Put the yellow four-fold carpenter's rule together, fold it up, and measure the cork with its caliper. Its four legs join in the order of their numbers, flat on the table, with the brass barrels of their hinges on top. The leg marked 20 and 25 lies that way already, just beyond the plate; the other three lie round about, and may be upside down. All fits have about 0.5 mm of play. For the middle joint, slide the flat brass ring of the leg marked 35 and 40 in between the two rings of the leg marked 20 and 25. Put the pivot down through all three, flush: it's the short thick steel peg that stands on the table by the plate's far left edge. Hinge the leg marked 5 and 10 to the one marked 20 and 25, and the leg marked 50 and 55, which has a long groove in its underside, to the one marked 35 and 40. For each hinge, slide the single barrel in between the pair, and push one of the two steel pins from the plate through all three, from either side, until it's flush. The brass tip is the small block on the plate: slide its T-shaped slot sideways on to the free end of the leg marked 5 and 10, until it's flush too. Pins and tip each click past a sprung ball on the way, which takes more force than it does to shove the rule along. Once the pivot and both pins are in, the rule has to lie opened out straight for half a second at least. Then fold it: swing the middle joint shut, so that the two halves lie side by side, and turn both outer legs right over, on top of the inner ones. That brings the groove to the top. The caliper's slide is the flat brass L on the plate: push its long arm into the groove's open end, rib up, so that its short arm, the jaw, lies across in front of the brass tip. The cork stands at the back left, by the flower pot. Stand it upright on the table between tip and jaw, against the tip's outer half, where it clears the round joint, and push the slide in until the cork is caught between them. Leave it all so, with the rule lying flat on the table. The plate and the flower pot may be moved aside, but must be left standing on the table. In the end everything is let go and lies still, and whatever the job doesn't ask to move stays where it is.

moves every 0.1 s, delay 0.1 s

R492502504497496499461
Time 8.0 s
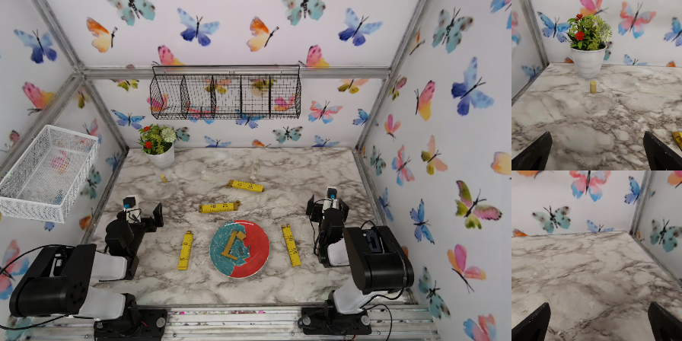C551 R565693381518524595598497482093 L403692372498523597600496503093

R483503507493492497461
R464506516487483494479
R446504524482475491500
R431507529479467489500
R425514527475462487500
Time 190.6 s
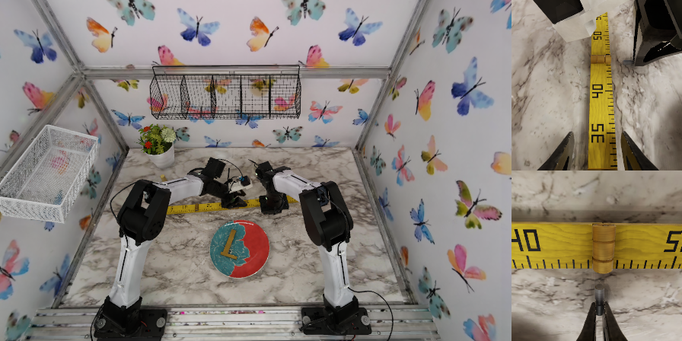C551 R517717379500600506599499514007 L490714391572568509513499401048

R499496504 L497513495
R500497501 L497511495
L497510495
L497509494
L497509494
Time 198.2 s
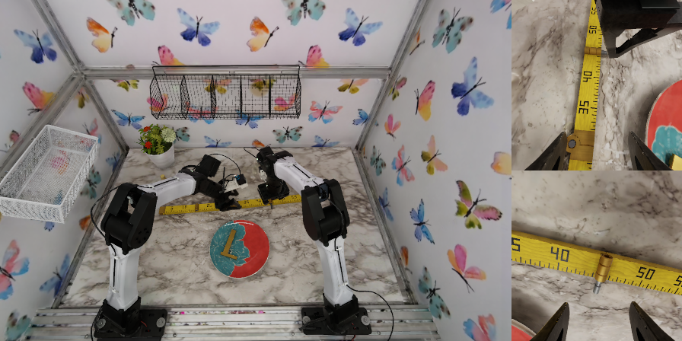C551 R516707388497600506587500549064 L481705383562578512526494404062

R498505503497432500508 L435485484495470519500
R497505502498430501500 L436487484495470519500
R496503501499431502500 L447489487496475516500
R496502501499432503500 L457490490497480514500
R496501500499444503500 L471491494499487509500
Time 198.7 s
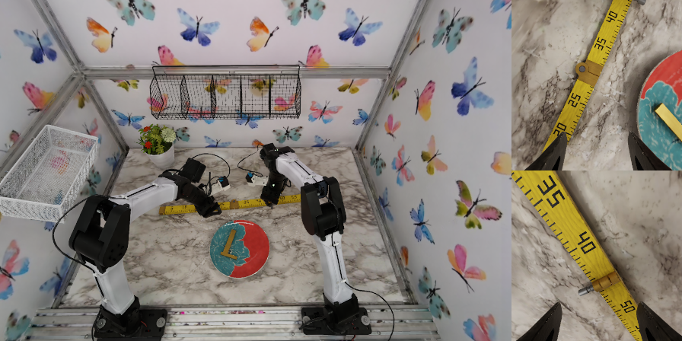C551 R516709391494600500526501597072 L461703377539590521555496416062

R497501498499455503500 L481492496500492506500
R498501495498471503500 L487490498501495503500
R497500495498483502500 L490489499502496502500
R497500495498491502500 L491488500502497501500
R497500495498495502500 L492488500502497501500
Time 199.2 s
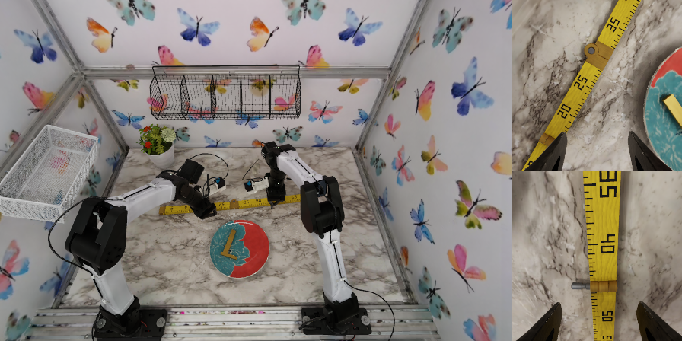C551 R516709391493600498489501599072 L458704375534592521559497419062

R497501495497497502500 L494488501502498501500
R497501495497499501500 L496493500
R498501496 L498498500
R499501497
R499500498
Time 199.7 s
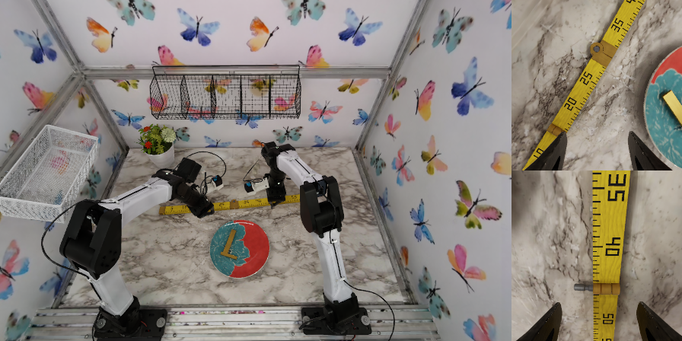C551 R516710390492600496487503599072 L456701375532592523561499420062

hold
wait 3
R499507501
R500512500
R500516500
R500515500
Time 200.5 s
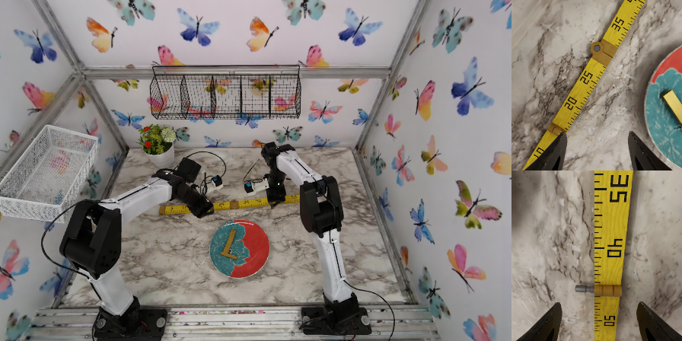C551 R515711390491600496487503599072 L456701375532592523561499420062

R500515500
R500514500
R500515499
R500516499
R500516499
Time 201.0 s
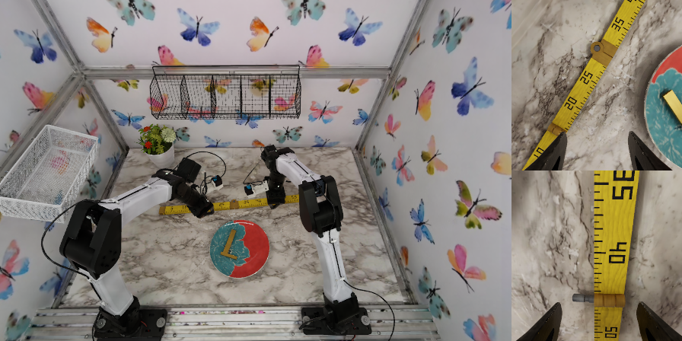C551 R515714390491600496487503599072 L456701375532592523561499420062

R500515499
R501512499
R501509500
R501507499
R500506498
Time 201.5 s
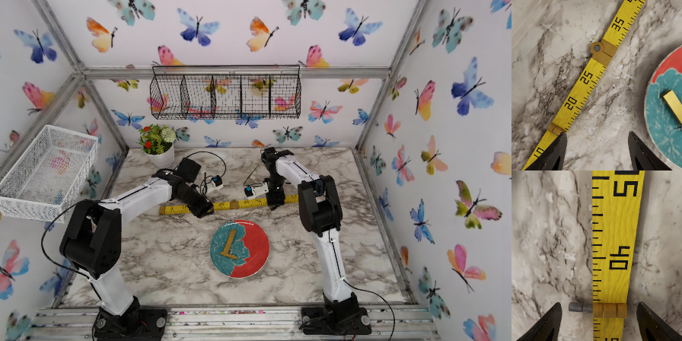C551 R515716390491600496487503599072 L456701375532592523561499420062

R500507498
R501506498
R501505498
R500503499
hold
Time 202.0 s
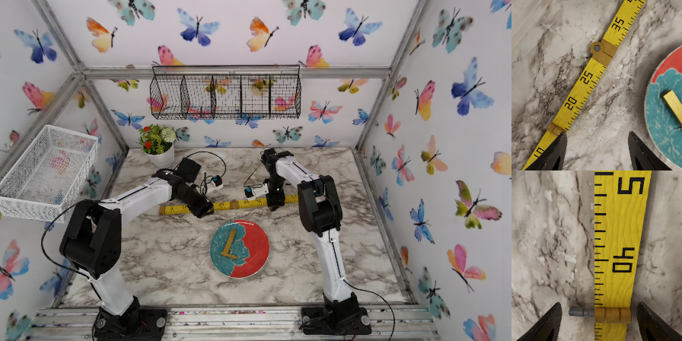C551 R515718390491600495487503599072 L456701375532592523561499420062

hold
hold
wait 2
R500500501500500500492
R499500503500499500492
R499500505500499500484
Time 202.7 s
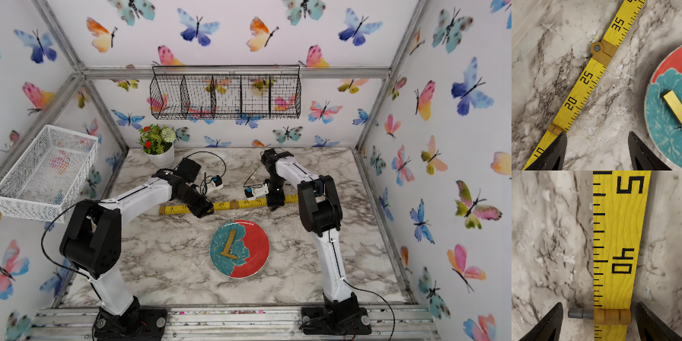C551 R515718390491600496487503599065 L456701376532592523561499420062

R499499507500499500484
R498497508501499500484
R498497507500499500484
R499497505500499500484
R500497503500499500484
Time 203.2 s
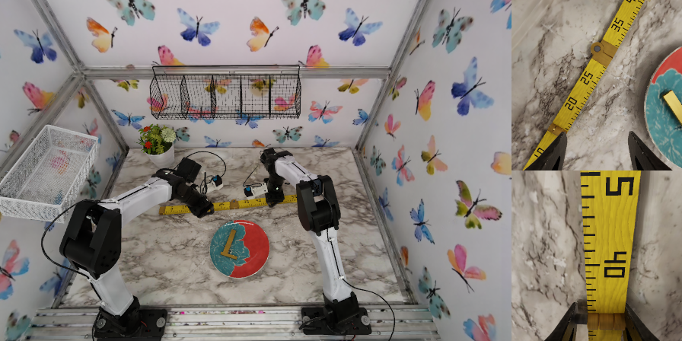C551 R515719392491600496487503599036 L456701376532592523561499420062

R500497500500499500484
R500497500499499500484
R500497500499499500492
R500497500499499500492
R500497500500499500492
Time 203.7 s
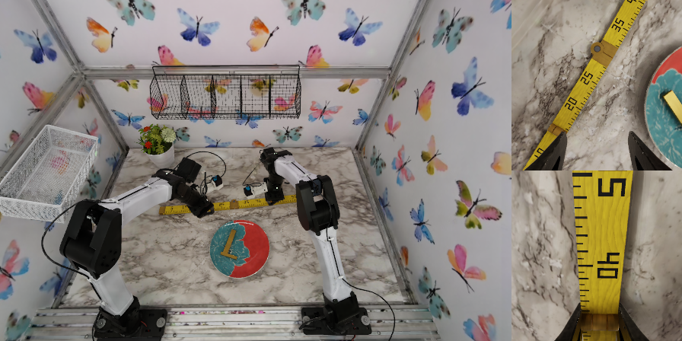C551 R515719393491600496487503599030 L456701376532592523561499420063

R500497500
R500497500
R500497500
R500497500
R500498500
R500498500
R500498501
R500498501
R500498501
R500498501
R500498501
hold
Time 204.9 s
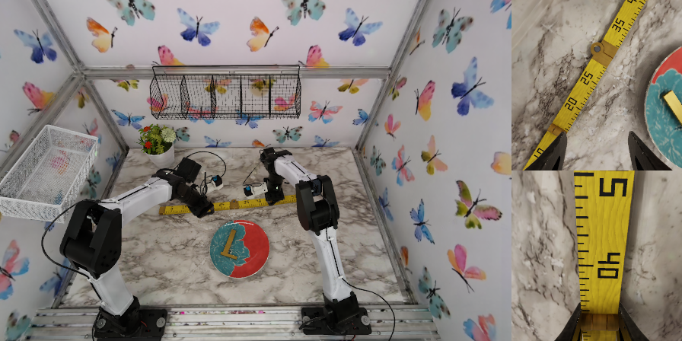C551 R515719392492600495487503599030 L456701376532592523561499420063

R500498500500500500518
R500498500500500500518
R500498501500500500513
R499499502
hold
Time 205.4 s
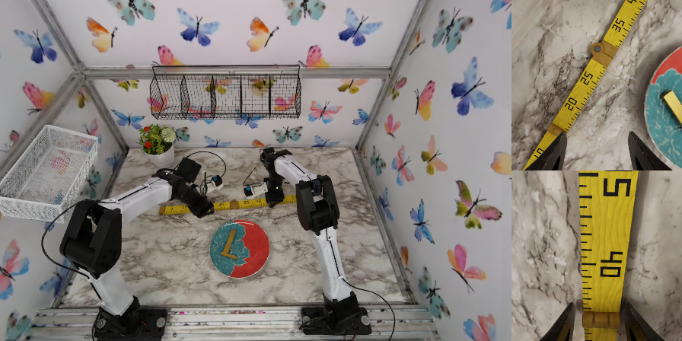C551 R515718392492600495486504599047 L456701376532592523561499420063

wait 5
R500496500
R500491500
R500481500
R501473499
R501472497500505500500
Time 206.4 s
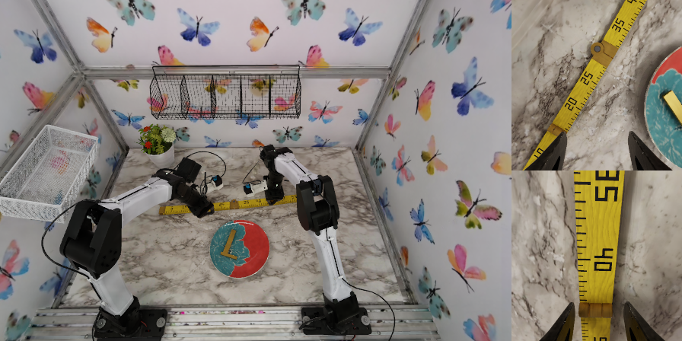C551 R514714394491600497486502599047 L456701376532592523561499420063

R501476494499509500500
R501482489500523499492
R499481490503535500492
R498482490505549501484
R495485493508558501484
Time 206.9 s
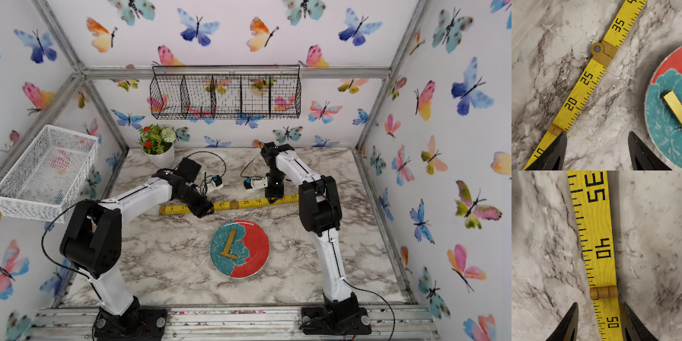C551 R515710390491600496513505599035 L456701376532592523561499420063

R493489496509563502484
R493492498510566504484
R494493500511567506486
R495492501512567507489
R494495501512557507492
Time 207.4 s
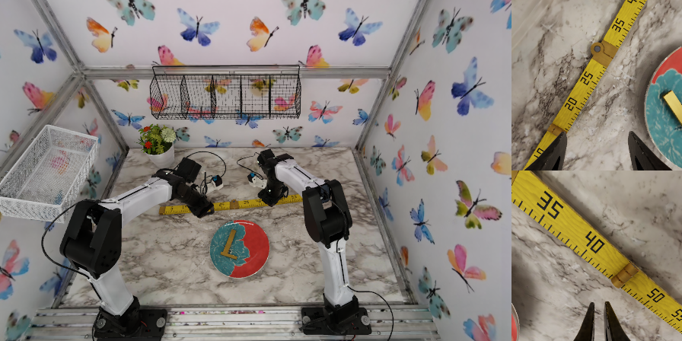C551 R513709383493600507577501564004 L456701376532592523561499420063

R493499500512547507500
R494503501510532505500
R495504502509521503500
R497498507509512502500
R499494508508507501500
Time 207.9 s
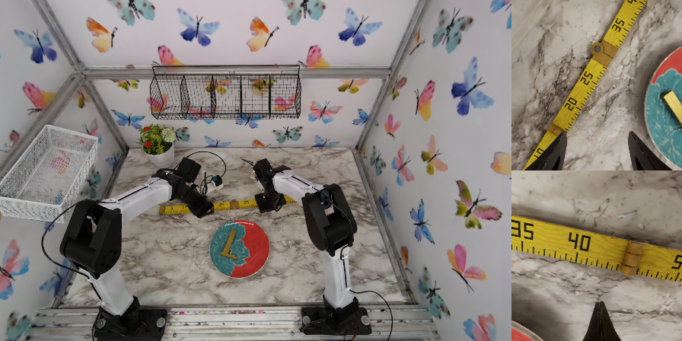C551 R512714380493599513595502530000 L456701376532592523561499420063

R499491509508505500500
R500490508508503500500
R500490507507502500500
R500490506507502500500
R500492505505501500500
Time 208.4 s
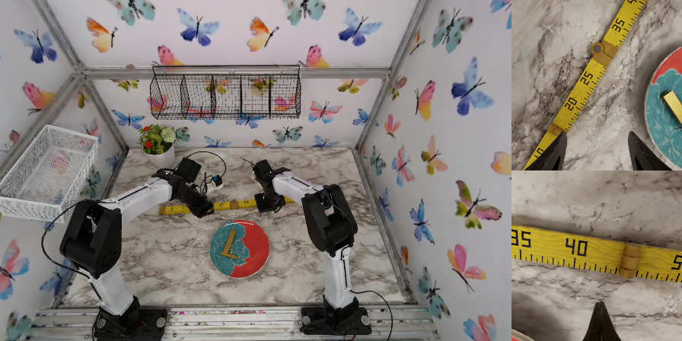C551 R511712381493598517596502527000 L456701376532592523561499420063

R500496503503501499500
hold
R501502499
R501502499
R501502499
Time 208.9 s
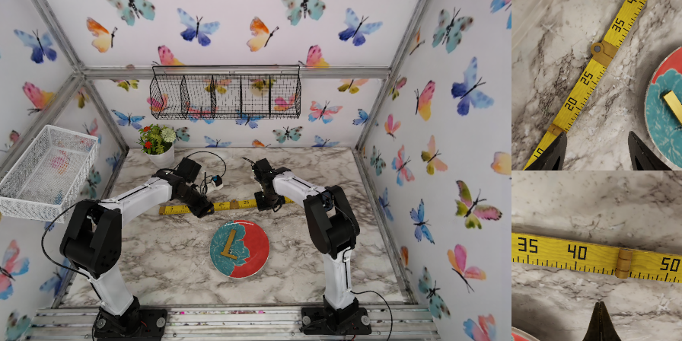C551 R511711382494598521596500527000 L456701376532592523561499420063

R500502499
R500502499
R500502499
R500502499
R500502499
R500502499
R500505500 L495499500500499500500
R500508501 L489499500500498500500
R498515503 L481500500500496500500
R497521505 L475500498500495500500
R497524505 L476500495500496500500
R498524504 L478497493
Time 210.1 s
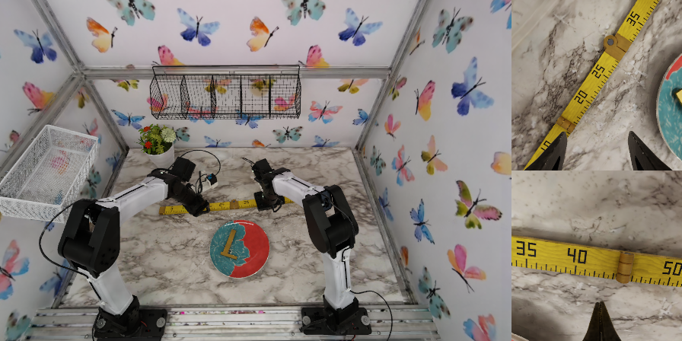C551 R511713383494598521596500527000 L449703377530592524566498425063

R499517503 L488493495
R499511502 L495493494
R499509503 L499494493
R499510504 L500495493
R500510511501500500500 L500495493
